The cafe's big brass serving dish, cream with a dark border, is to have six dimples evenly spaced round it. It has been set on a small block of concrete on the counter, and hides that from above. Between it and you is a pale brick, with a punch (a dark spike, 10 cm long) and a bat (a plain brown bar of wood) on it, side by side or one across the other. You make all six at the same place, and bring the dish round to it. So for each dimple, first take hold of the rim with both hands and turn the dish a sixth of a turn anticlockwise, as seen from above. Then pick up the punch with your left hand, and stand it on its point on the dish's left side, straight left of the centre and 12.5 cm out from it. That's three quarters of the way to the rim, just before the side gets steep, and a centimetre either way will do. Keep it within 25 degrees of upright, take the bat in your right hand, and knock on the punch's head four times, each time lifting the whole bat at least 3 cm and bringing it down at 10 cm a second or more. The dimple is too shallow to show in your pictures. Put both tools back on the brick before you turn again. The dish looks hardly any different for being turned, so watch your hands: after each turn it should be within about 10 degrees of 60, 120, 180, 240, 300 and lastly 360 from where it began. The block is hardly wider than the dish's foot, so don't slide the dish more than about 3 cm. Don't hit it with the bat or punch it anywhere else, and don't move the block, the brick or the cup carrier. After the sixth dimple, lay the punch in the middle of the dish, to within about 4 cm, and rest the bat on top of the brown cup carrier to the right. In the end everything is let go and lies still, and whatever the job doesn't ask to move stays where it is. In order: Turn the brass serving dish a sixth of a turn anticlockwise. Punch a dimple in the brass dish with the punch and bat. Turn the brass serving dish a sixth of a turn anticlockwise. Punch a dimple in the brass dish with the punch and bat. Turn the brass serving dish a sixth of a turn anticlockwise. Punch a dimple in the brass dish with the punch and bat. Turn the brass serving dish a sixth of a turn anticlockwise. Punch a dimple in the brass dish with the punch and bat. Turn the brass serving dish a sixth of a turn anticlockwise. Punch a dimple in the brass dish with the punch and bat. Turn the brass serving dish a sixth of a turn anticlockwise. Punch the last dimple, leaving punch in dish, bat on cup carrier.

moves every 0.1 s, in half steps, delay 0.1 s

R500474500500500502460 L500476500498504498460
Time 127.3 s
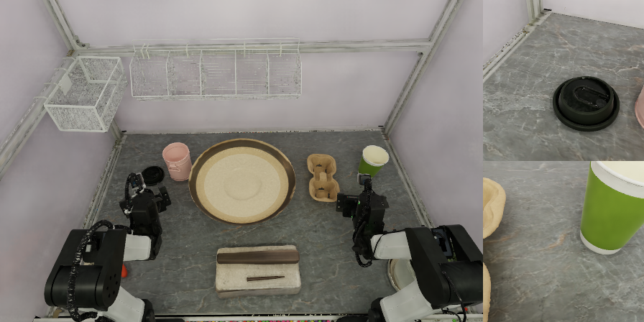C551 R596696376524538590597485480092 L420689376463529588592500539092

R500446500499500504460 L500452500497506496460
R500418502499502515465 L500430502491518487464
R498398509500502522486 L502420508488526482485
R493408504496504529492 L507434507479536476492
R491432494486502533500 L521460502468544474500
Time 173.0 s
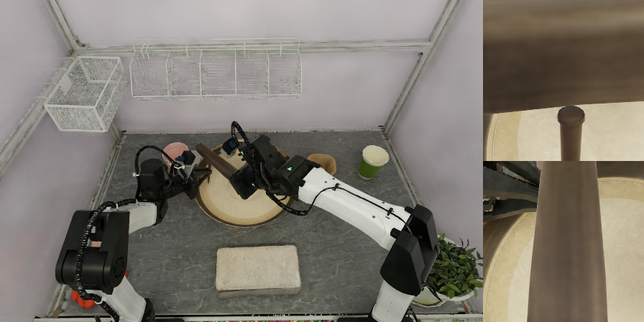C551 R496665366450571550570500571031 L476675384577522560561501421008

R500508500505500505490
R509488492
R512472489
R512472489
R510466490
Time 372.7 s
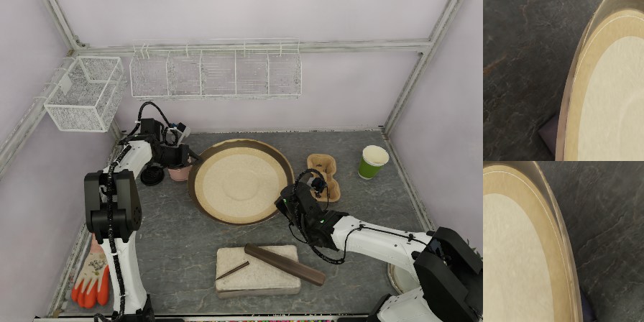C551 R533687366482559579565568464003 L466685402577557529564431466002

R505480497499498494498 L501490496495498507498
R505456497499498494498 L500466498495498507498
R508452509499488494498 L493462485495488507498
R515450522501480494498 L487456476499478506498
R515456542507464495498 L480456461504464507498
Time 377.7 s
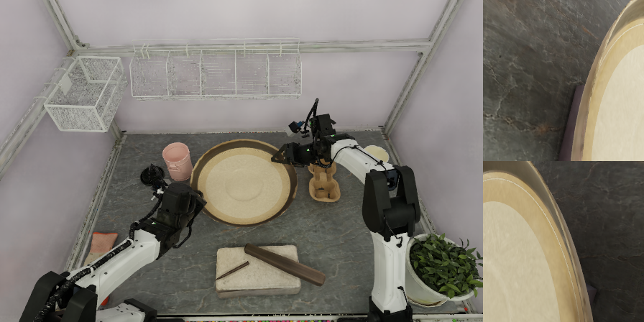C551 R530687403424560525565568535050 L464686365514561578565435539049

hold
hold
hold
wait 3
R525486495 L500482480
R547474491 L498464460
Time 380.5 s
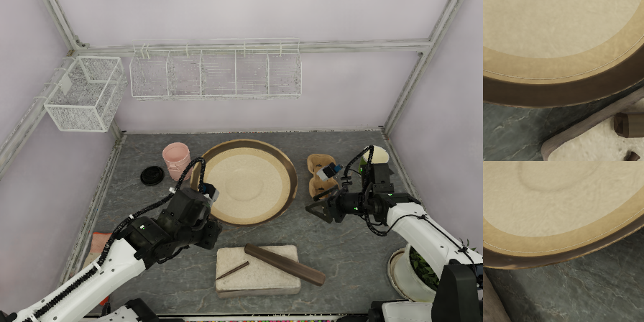C551 R549678352422553534556533576056 L485673332541581543587481455027

R478510433533494491500 L524534448489550537500
R479510435531494490500 L520536449489550537500
R479512435531494490500 L518536449489550537500
R481512436531496492500 L516536450491550536500
R483516436529498492500 L516536450491550536500
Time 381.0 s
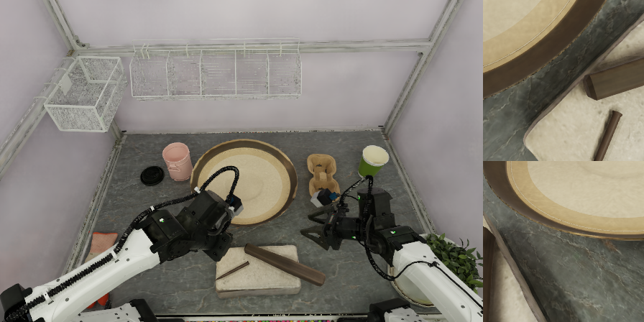C551 R543679335421550536549516586056 L492675324537588529571493430027

R484518438527500493500 L515536450491550536500
R491514465519504494500 L505530462492534530500
R495514473515506495500 L501530465491532528500
R496514478513508495500 L499528465491530528500
R492518469513506495500 L502528467491530528500
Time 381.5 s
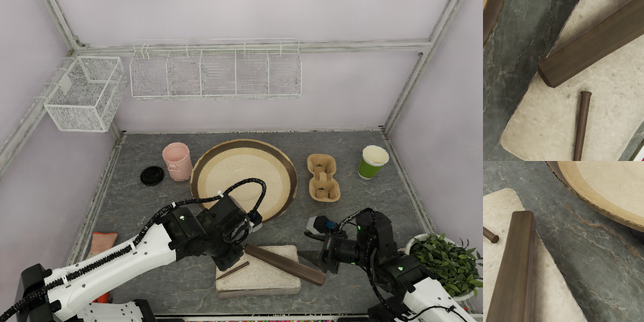C551 R539680324420547537542502591056 L497677318532593519552500415027

R498514482509508496500 L496528472493522524500
R504514491507512496500 L488526480494512520500
R505522493503512495500 L483522485495506517500
R504522487504510497500 L484520489495504515500
R504520489504510497500 L484520491495502513500
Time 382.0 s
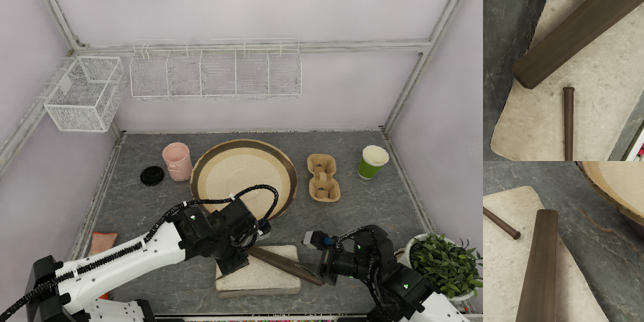C551 R537679318419544538540493592056 L498678316529594516545502410027

R505520493502510498500 L486520491495502513500
R503518495502510498500 L486518493494502511500
R503518495502510498500 L491514494496502509500
R504516497502510498500 L493506495
R507514503502510500500 L498502498
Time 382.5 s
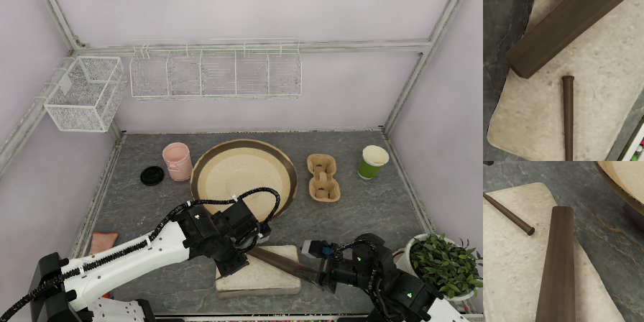C551 R536680314419545539538490592056 L497680315523596513543502410027

R508514509500512500500
R508514509500512500500
R505512507498510500500
R505510507498510502500
R504508507498508502500
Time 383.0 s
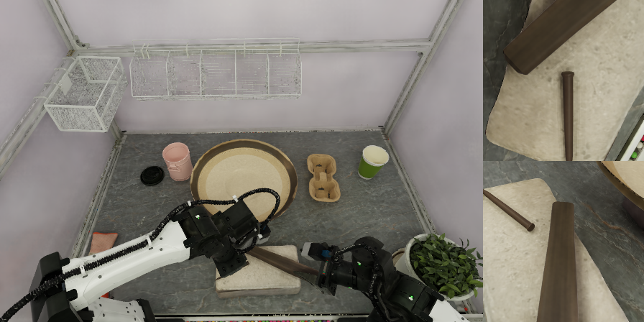C551 R537682314421546541541490591056 L496680315523597513543502410027

R501502506
R499494504
R496490503
R496490503
R496492503
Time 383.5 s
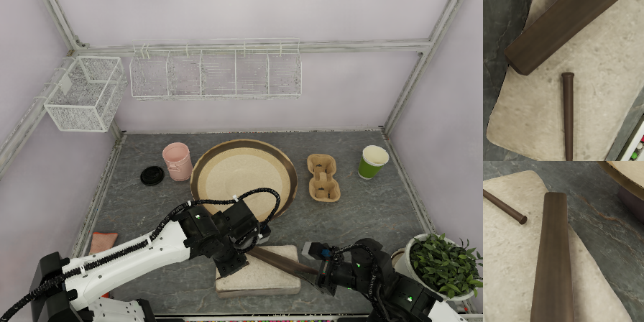C551 R538683315422546543543491590056 L497680315523597513543502410027

R498494500
R498496500
hold
hold
hold
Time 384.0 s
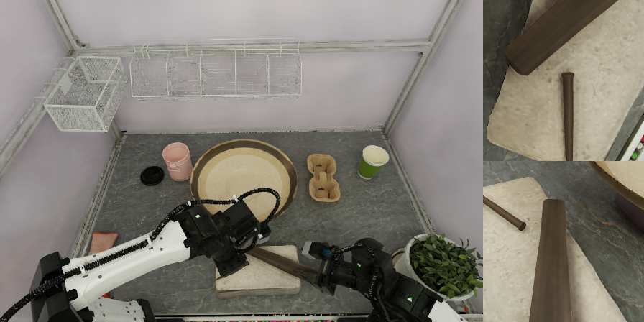C551 R537682315422545543544490589056 L497680315523597513543502410027

hold
R502524498492498491500 L503526504495498507500
R501546496484498483500 L507550507489498516500
R503566493477500476500 L508572509484496524500
R504574491474500473500 L505578507485494525500
R508568490477500476500 L499570504486494523500
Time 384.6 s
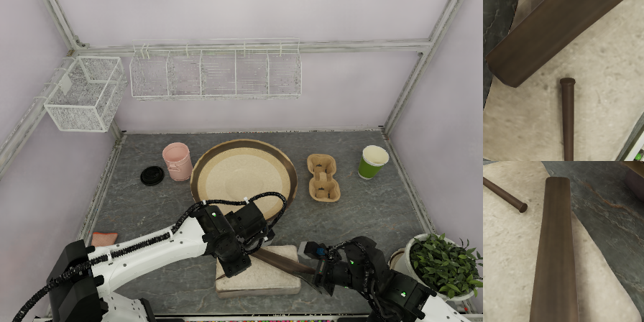C551 R537689315425555538542494591056 L498691315511599506543500410027

R511564492477502476500 L496564503488494521500
R511554492482502479500 L494552501489494516500
R511548494482502483500 L492542502491494514500
R509530494489502488500 L492522502496494509500
R509518494493502493500 L492510500497494505500
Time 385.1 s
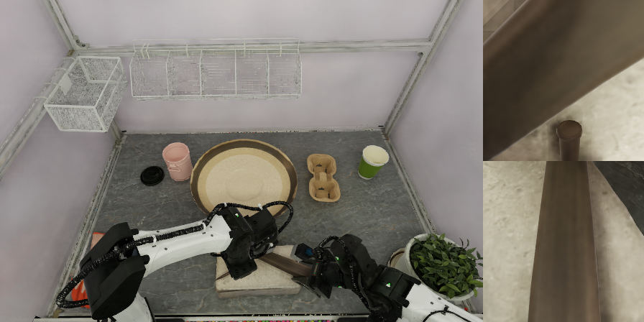C551 R538698314432566531542500591056 L498700315500600499544499410027

R507512496495502495500 L494508499498494502500
R507510496497502496500 L492510502498494502500
R507510496495502497500 L492508500498494502500
R507510496495502495500 L492508500498496502500
R507510496497502495460 L494508499498496502473
R505510495497502496460 L494508499498498502473
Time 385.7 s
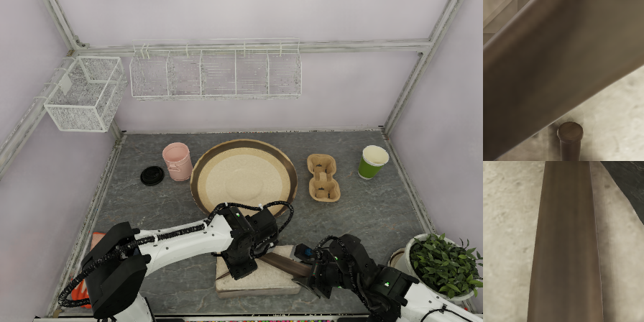C551 R538698314432566531542500591047 L498700316500600500545500411018

R505508497497502496462 L491508496496498503490
R506508499497502496470 L491508496496498503492
R506508499497502496470 L493508495496498503492
R506508499497502496470 L493508495496500503492
R506508499 L493478495
R506508499 L493448495
R505508497 L493444497
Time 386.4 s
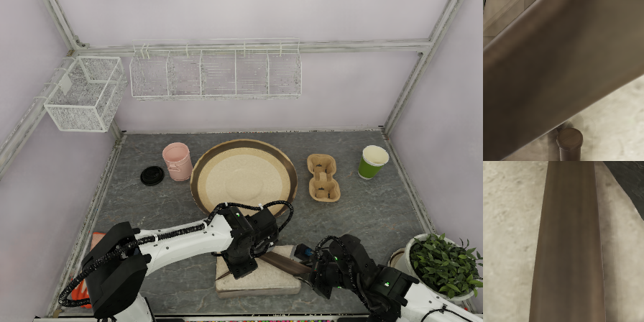C551 R538698314432566531542500591031 L497700316499600500546500411009

R505508497 L498422500504498491492
R505508497 L496412499511498482492
R505508497 L491396504517496472492
R504508497 L493384516524496465492
R503480495 L490392533525496462492
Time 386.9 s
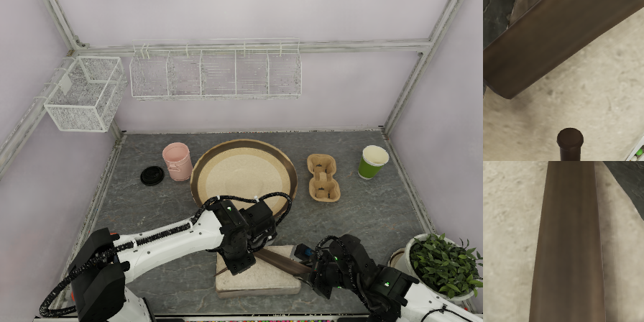C551 R538698314432566531542500591031 L496687317508600505548501412009

R503452495 L489402545525496462492
R504426497 L487414560525498460492
R496402501 L489420567527502460492
R489384506508498509490 L490428571528504458492
R480370510511498514490 L491434569530508457492
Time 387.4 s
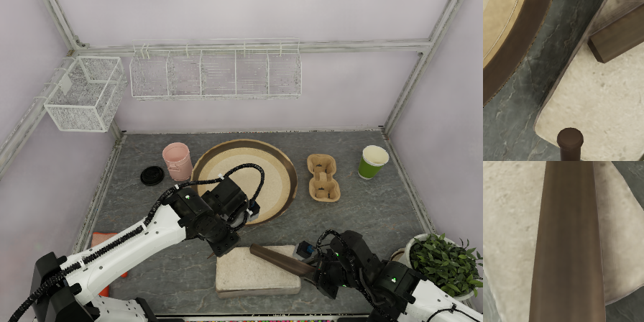C551 R542694312439574528545502589031 L492675327525595518555501416009

R471362516514502518490 L493436569532508457492
R467362519514506518490 L498430570534510456492
R459368529514508518490 L500424573536510456492
R455372540514512518490 L501420575538510454492
R444382556514512520490 L501418575540510453492
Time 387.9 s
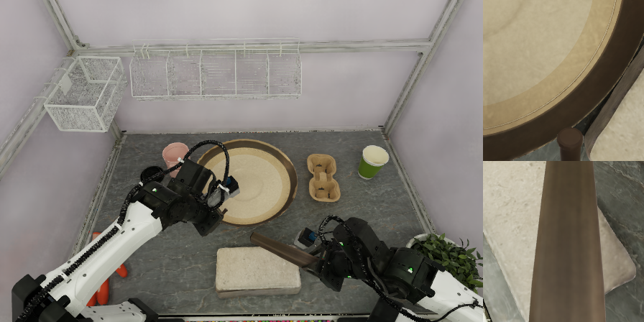C551 R541678313442576531549502587031 L485670341542586530559499420009

R435388564516512521490 L503416575542510453492
R429396571519512523490 L503412575544512454492
R424398577519512525490 L503410577546512454492
R418392582522512526490 L502414579548512454492
R411386587524512530490 L500424582546510456492
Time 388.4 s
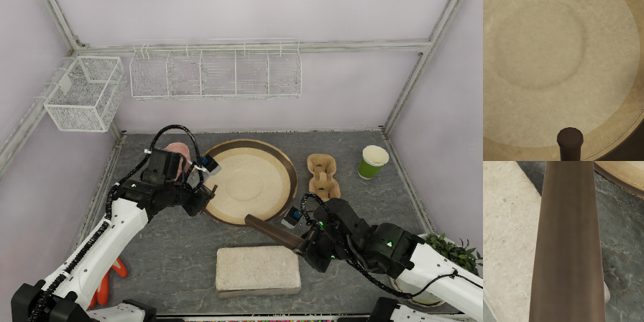C551 R535672322451580534557501582031 L480663356558569544563496422009

R424394568525508532490 L509436557538512468492
R424394568525506532490 L508438560538512468492
R420392571525508532490 L503436567542510465492
R411388583524510530490 L492446581543506461492
R424398566524506530490 L498448560539506470492
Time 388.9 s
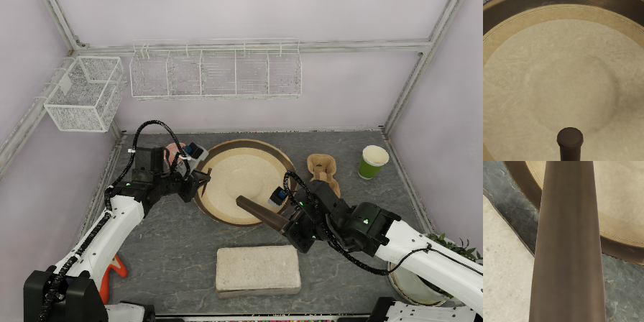C551 R527666332454580538564500577031 L476662368568551552563494423009

R425398566524506530490 L502442559540508467492
R422396569524508530490 L500442561546508466492
R410390581524510530490 L490458573548504464492
R410394579524506528490 L494484552540504474492
R418400569522504526490 L504482532537508482492
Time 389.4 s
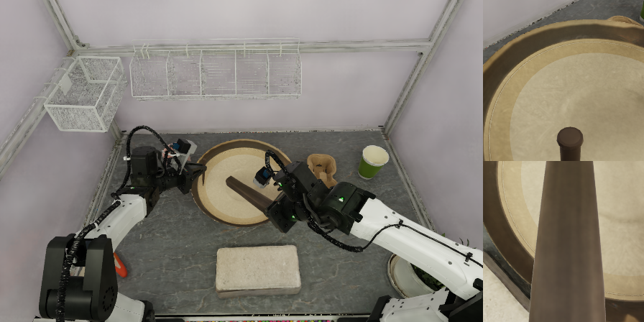C551 R518661342456579543569499572031 L473667381574533559565489425009

R428404557522500526490 L509466515537510491492
R445414540519500525490 L510464510536508495492
R458422527519498525490 L507470507530508496492
R467428519519498523490 L507476505526506497492
R467428519519496523490 L507476505522506498492
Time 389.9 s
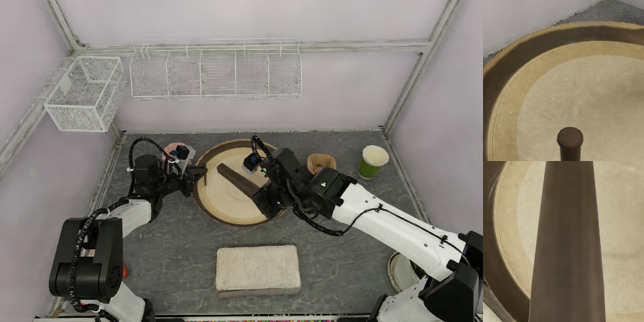C551 R512658348457578545571499570031 L473672383576525560564492423009

R465426519519496525490 L505482503520506498492
R465426519519496525490 L504488501516504501492
R465430519519496523490 L502492502515504501492
R469442516516496521490 L502498500511502502492
R474458513514496518490 L502504502508502500492
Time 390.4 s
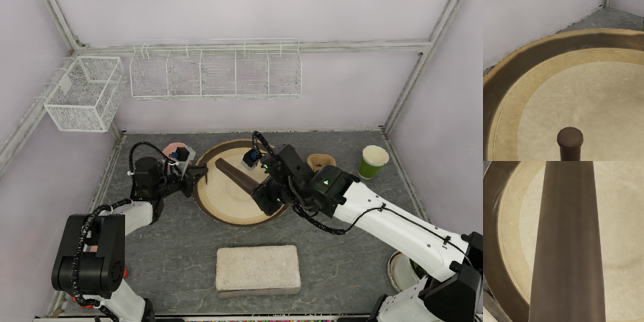C551 R510653350453574549571499570031 L473672384577521560562495422009

R482472510511498512490 L500502502508502500492
R487480507508498509490 L500502502
R492486502505498505490
R498490500
R500494498
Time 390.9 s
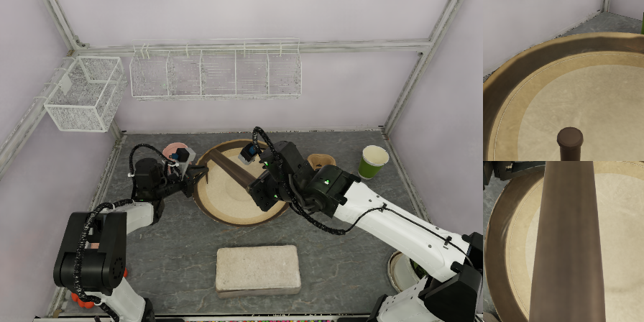C551 R507650351449569551571500570031 L474672384578519560562497421009

R502496498
R502498498
R504498497
R504498497
hold
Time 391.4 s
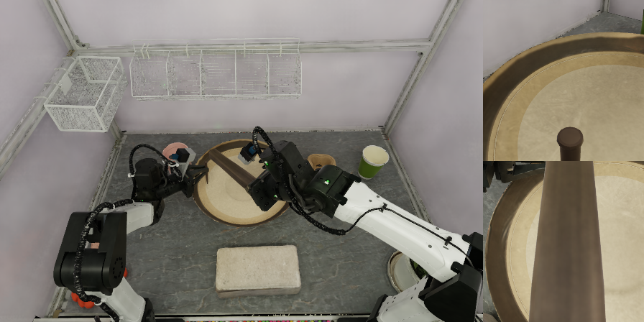C551 R507649351449569551571499571031 L474672384578518560561498421009

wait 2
R500504500
R500506500
R500506500
R500506500
R500506500
R500504500
R500504500
R500504500
R500504500
R500504500
R500504500
R500504500
R500504500
R485504515
R469502529
R456502544
R451502549
